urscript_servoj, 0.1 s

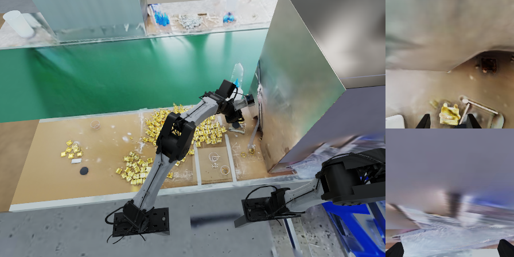R joints -98 94 80 -86 -56 -104, 105 -531 224, 84 -2 -55, 0 -100 3, 95. L joints -41 147 123 -32 30 36, 409 -215 43, 4 -70 -72, -100 -6 0, 39. Camera -93 47 840, 50 -3 -87, -10 -100 -2
servoj([-1.7033, 1.6417, 1.4039, -1.4963, -0.9775, -1.8084]) # right
rq_move(0) # right
servoj([-0.7102, 2.5629, 2.1486, -0.5606, 0.5308, 0.6283]) # left
rq_move(151) # left

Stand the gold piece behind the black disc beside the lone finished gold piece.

servoj([-0.7205, 2.5714, 2.1225, -0.4942, 0.5267, 0.6177]) # left
rq_move(150) # left
